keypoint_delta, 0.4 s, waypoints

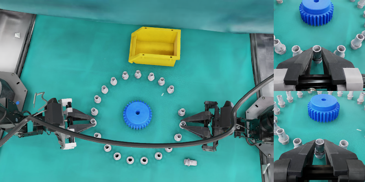R 164 759 176, -93 33 16, 16 -1 99, 13. L -137 759 182, 90 40 17, 18 0 -98, 13. Camera 801, 1 93 36, 100 -1 0

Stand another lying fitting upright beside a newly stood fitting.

R496506501501495513497495487 L503504498499496513504496487
